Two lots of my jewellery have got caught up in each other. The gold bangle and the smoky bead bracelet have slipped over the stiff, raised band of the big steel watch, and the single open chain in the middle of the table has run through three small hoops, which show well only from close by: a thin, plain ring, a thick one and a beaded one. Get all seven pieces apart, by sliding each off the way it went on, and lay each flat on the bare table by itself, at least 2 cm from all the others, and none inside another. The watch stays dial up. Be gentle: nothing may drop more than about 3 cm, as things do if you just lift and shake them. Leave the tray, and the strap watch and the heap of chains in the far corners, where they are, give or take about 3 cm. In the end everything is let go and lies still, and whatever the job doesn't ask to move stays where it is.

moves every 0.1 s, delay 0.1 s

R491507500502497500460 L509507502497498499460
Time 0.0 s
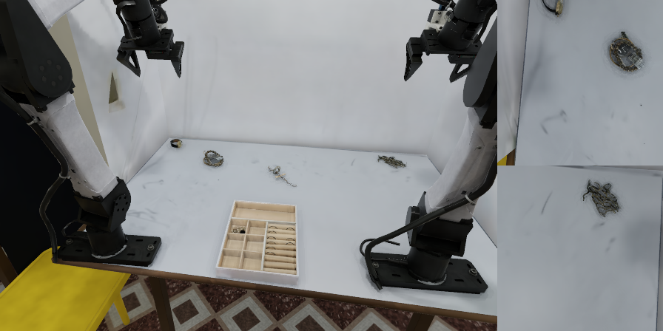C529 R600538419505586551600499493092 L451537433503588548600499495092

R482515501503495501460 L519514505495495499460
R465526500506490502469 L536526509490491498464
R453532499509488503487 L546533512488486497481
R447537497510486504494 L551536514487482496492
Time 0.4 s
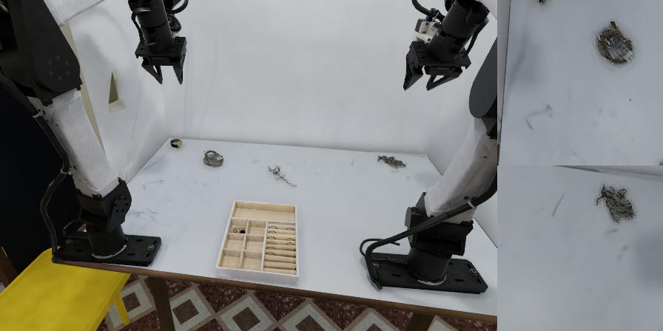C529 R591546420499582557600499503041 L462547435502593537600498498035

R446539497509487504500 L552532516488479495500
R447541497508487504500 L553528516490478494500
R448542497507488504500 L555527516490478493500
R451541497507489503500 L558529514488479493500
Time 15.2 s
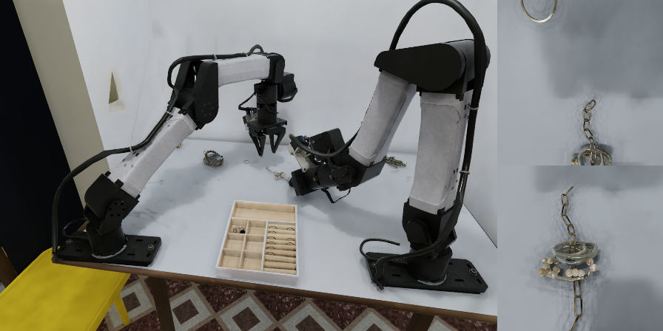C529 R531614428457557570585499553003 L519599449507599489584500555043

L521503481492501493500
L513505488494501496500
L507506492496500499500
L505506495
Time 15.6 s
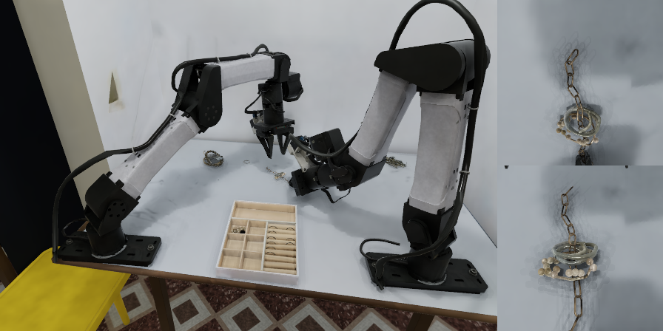C529 R531614428457557570585499553003 L524598446513598484584498554043

L504507496
L504507496
L503507496
L503507497
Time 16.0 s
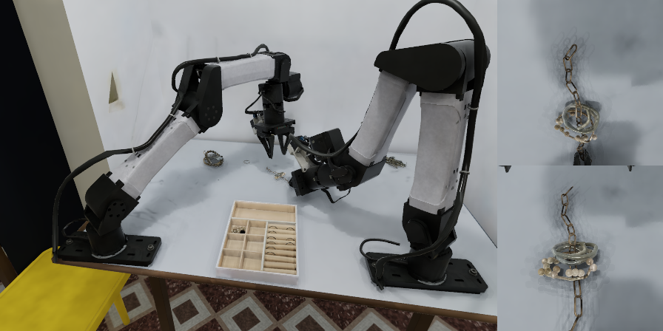C529 R531614428457557570585499553003 L524598445512598484584498554043

L502505498
L501504500
hold
L501498501
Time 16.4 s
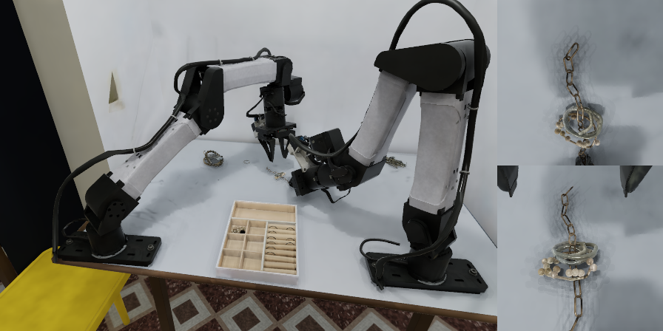C529 R531614428457557570585499553003 L525600444512598482584500554043

L500497501
L500498501
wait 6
L501509500498507498500
L501517500497512497500
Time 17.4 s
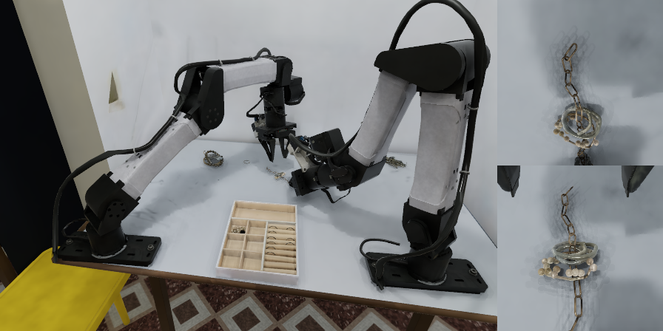C529 R531614428457557570585499553003 L525600444512598482584499554043

L501519500496513497500
L500523499496512498500
L500522499497511498500
L499519499497509499500
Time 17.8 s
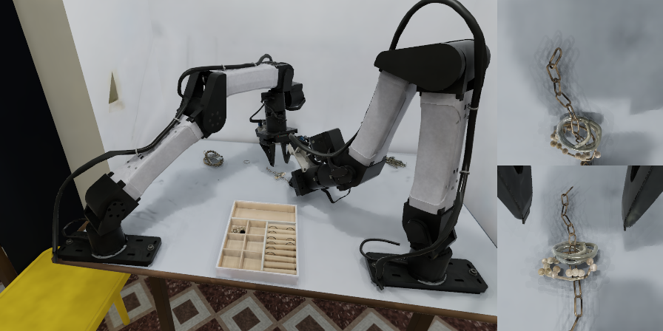C529 R531614428457557570585499553003 L527604444513597479590497544043

L496520497496508500500
L496518497496506501500
L495516497497504501500
L496517498497503502500
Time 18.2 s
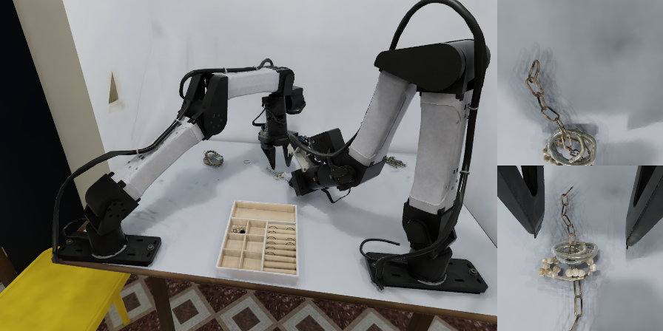C529 R531614428457557570585499553003 L527607443513596477592497540043

L495518497496502503500
L496517497497502503500
L496513497497502502500
L496508498498502501500
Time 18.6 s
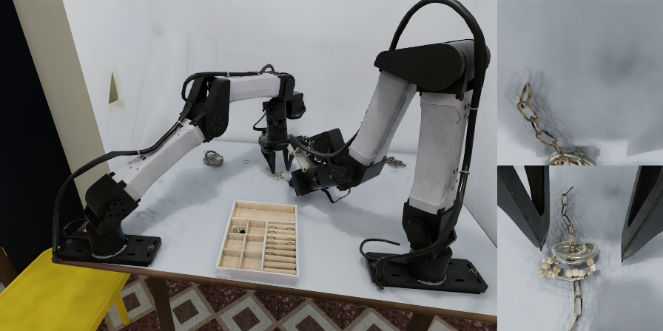C529 R531614428457557570585499553003 L527611443512596475592499540043

L496507499
L496507498
L495507498498502502500
L495507498498502502500
L496507499
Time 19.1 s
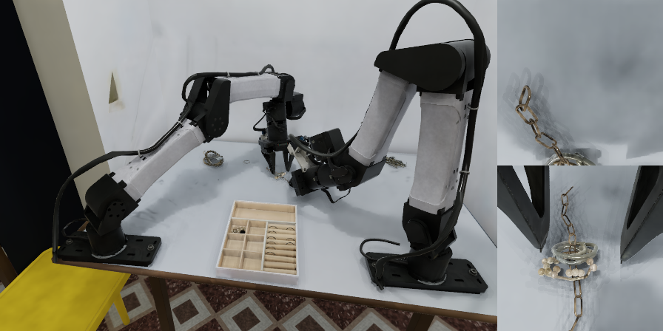C529 R531614428457557570585499553003 L527611443512596475592499539043

L497506498
L497503499
L497503499
L498503499
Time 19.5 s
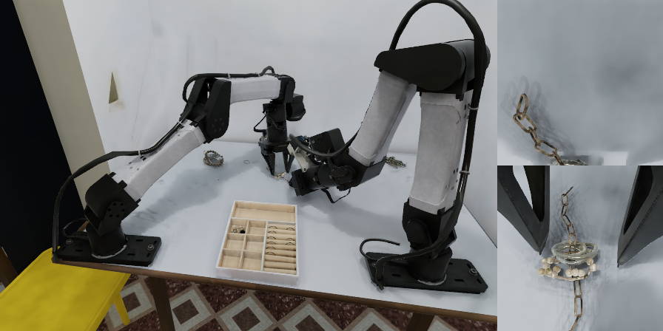C529 R531614428457557570585499553003 L527612443511596474593499537043

L498502499
hold
hold
hold
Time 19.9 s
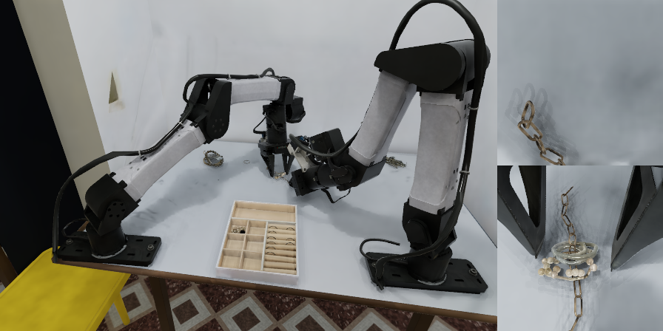C529 R531614428457557570585499553003 L526613442510596473593501537043

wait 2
L500498501
L501498501
L501498501
L501498501
L501498501500499499495
L501498502501499499495
L501498501501499499492
L500497500500500500492
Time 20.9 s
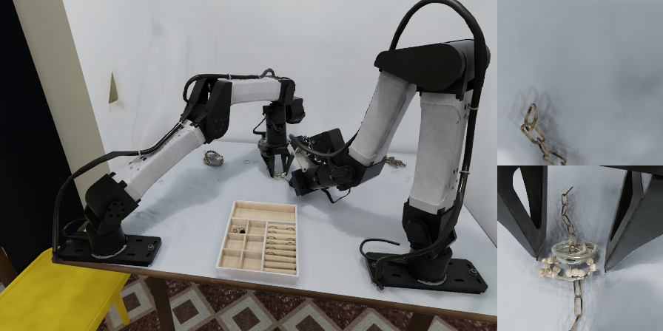C529 R531614428457557570585499553003 L526613442510596473593501538037

L499497500500500500492
L501497502501500500492
L501498503501500499492
L501498503501500499492
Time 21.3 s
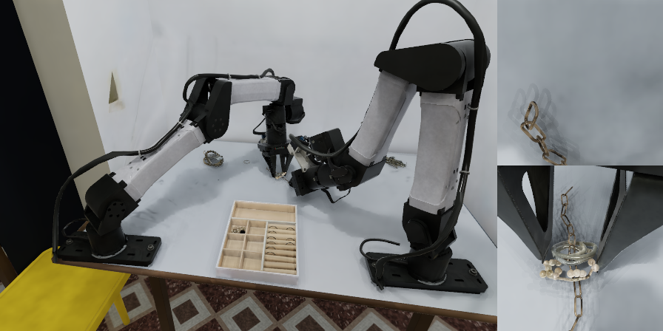C529 R531614428457557570585499553003 L526613442510596472593501538028

L501499502501500500492
L501499502501500500495
L501499502501500500495
L499502500500500500506
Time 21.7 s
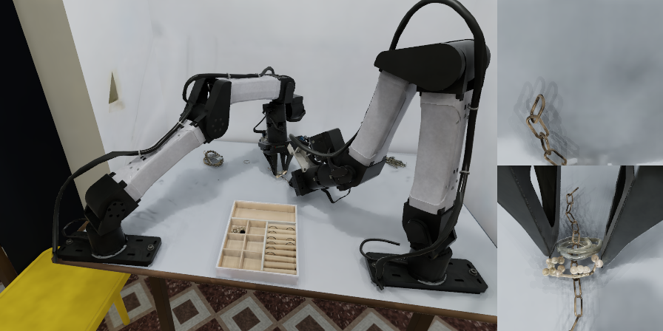C529 R531614428457557570585499553003 L527612443512596474593499538028

L498503499
L498503498
L498501499
hold
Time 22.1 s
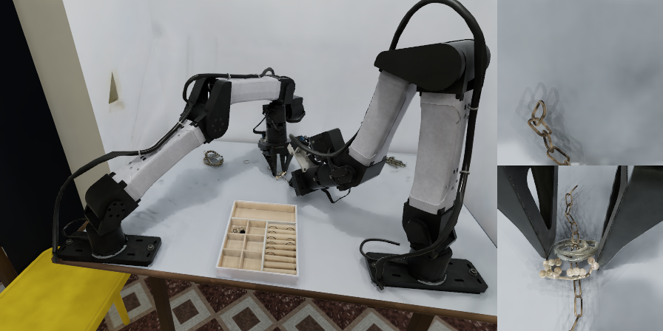C529 R531614428457557570585499553003 L526613442510596473593501538028

hold
hold
hold
hold
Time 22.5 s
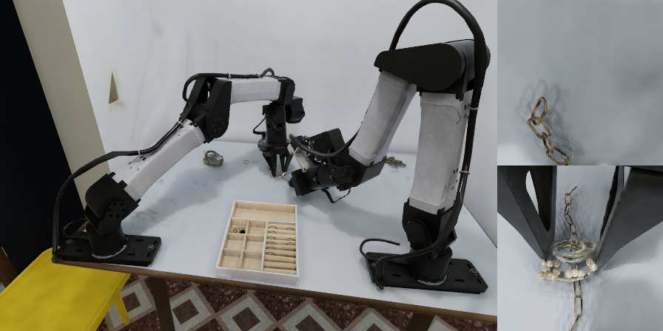C529 R531614428457557570585499553003 L526613442510596473593501538028

hold
hold
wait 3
L500495501495497496500
L499492502489494491500
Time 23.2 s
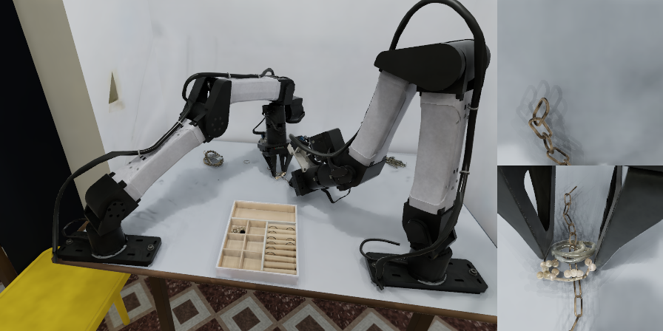C529 R531614428457557570585499553003 L526613442511596472593501538028

L498490506487491488500
L499488506486489487500
L499490505489491490500
L500492503491493492500
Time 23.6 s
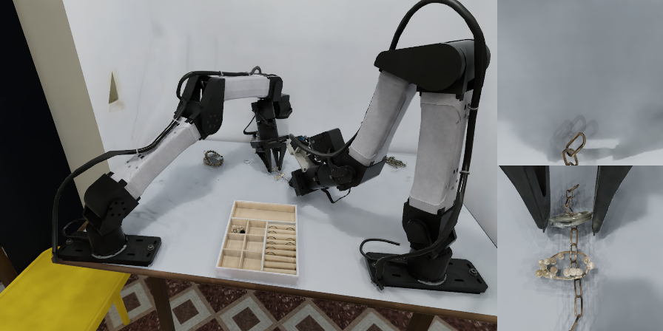C529 R531614428457557570585499553003 L522611447524591465587496549028

L499494503493495494500
L497495505495496494500
L496496508497498495500
L495497509499499495500
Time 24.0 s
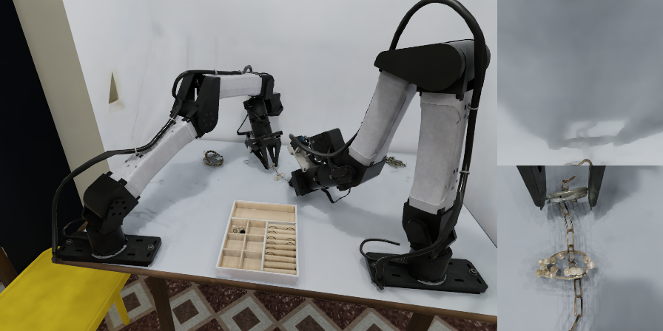C529 R531614428457557570585499553003 L519610450529588463584495554028

L497497510501500495500
L497498510501501494500
L497497510502502494500
L496496511503502494500
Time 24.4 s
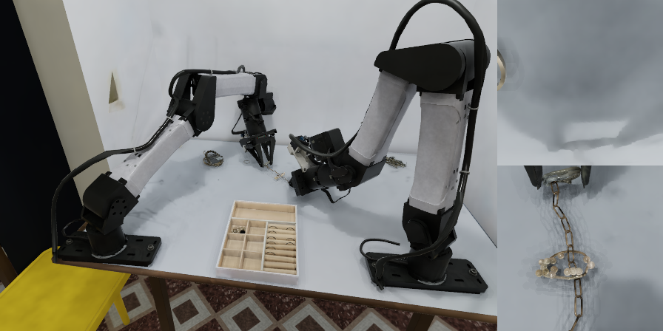C529 R531614428457557570585499553003 L516610453531588464583493555028

L495495513505503496500
L494492514507504498500
L492491516511506501500
L490491519516507504500
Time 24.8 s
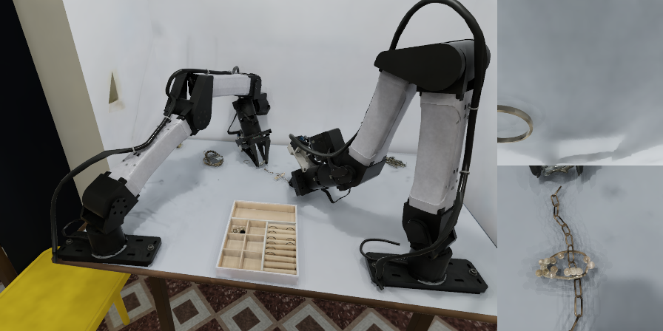C529 R531614428457557570585499553003 L512612457530589466584492553028

L488491511519509507500
L485490500521510510500
L483490489521511513500
L484491483521512514500
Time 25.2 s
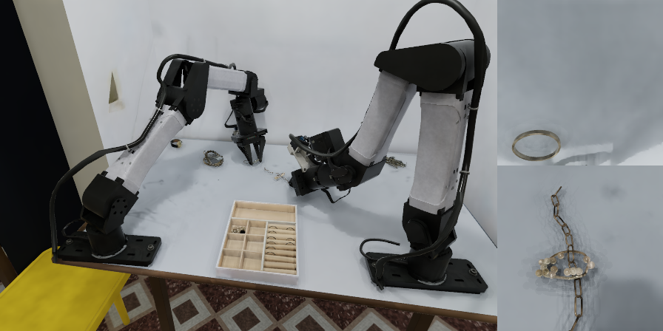C529 R531614428457557570585499553003 L507611459521596482588489546028

L487493479521513515500
L487494481520512515500
L490494489515509511500
L491494493514507510500
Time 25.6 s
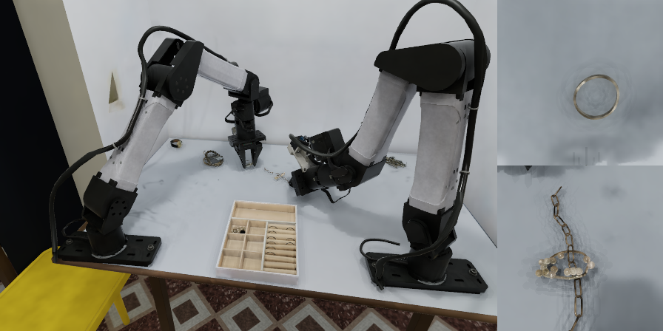C529 R531614428457557570585499553003 L503611451507600499594494534028

L492495495513507509500
L494495492512507508500
L497493493511507507500
L499495495509506505500
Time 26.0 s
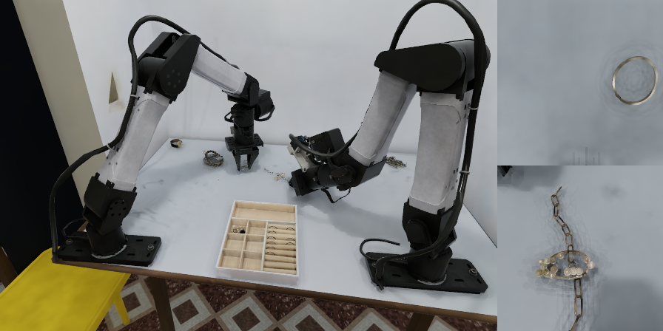C529 R531614428457557570585499553003 L499612449499600509596498529028

L501497498508505504500
L502500498507505504500
L502501497506505503500
L504498498505504502500
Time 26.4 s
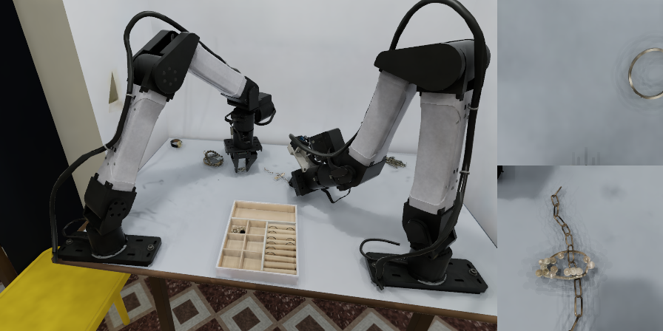C529 R531614428457557570585499553003 L498613448496599515596500526028

L504496498503503501500
L505496498502503501500
L505497498502503501500
L505496498502503501500
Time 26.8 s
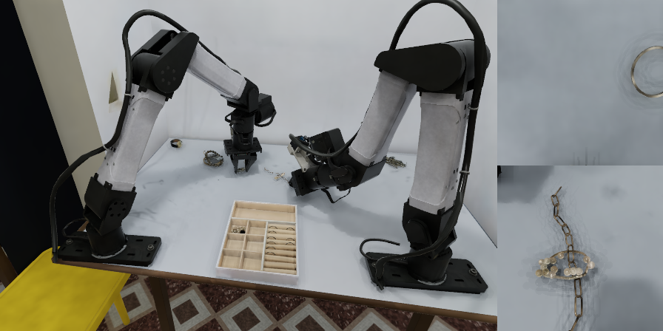C529 R531614428457557570585499553003 L498613448495599516597500526028

L505496498502503501500
L505497499
L504497500
L502497501
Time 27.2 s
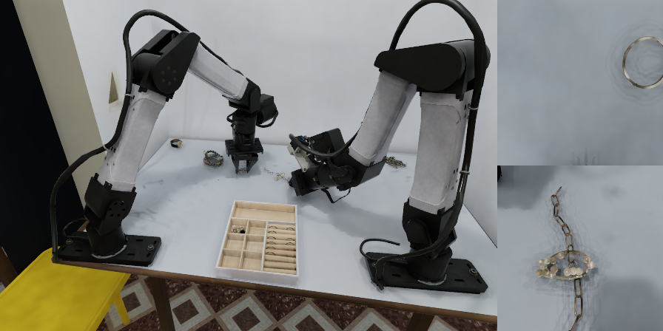C529 R531614428457557570585499553003 L499613447495598517597501524028

L502497501
L502497501
L502498501
L501499501
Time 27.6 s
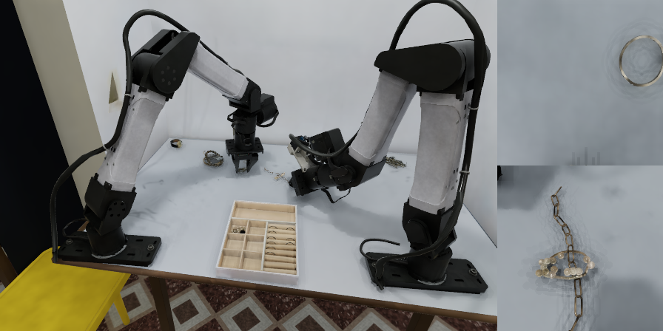C529 R531614428457557570585499553003 L499613447495598518597501523028

L501499501
L501499501
L501499501
hold
L501499501
L501499501
hold
L501499501
L501499501500500499525
L501499501500500499525
L501499501500500499513
hold
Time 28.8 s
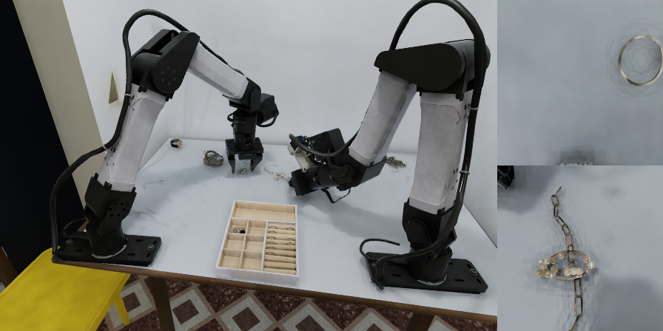C529 R531614428457557570585499553003 L499612447495598518597501523052

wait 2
L501495502
L502490502
L503484502
L501481500
L514482495494494498500
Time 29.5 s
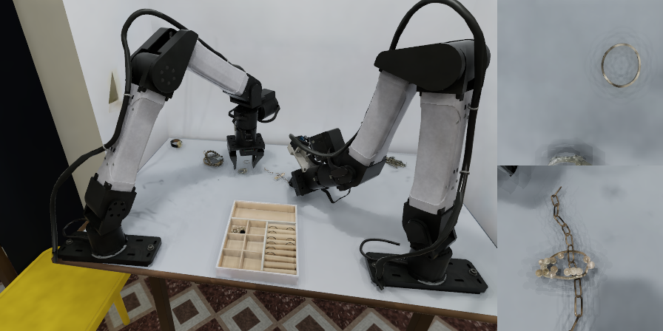C529 R531614428457557570585499553003 L500608449496598519597499523052

L527483490488489496500
L544492486484483493500
L552510478478479493500
L548522474475478495500
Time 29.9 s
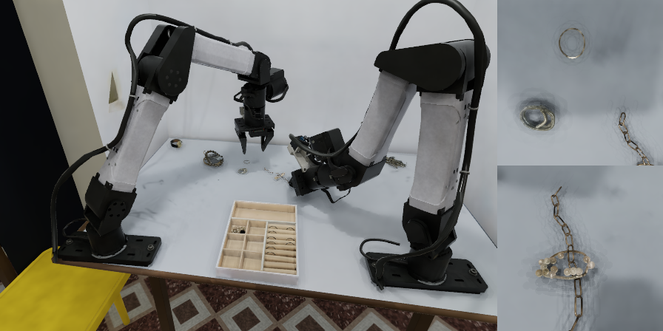C529 R531614428457557570585499553003 L511596448502600510594495533052

L544522476477478495500
L534518481482482496500
L525517483485485497500
L514518486488490500500
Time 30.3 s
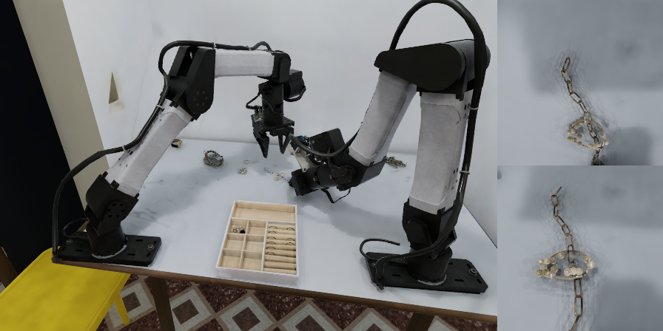C529 R531614428457557570585499553003 L523596444509599495587494548052

L506521489490493503500
L501523490492495504500
L499524491493496504500
L498524491493497505500
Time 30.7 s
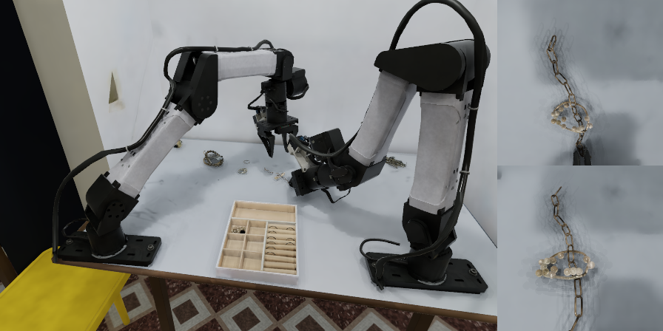C529 R531614428457557570585499553003 L525595444511599493585494552052

L497524490493498506500
L498523492494498505500
L498515495496499503500
L499504497
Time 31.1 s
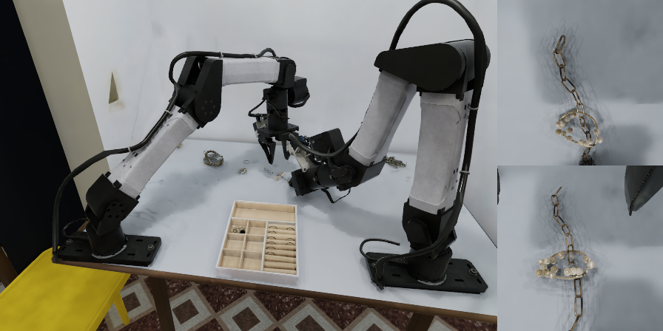C529 R531614428457557570585499553003 L525601442508599488584500554052

L498501499
L498501499
L498500499
hold
hold
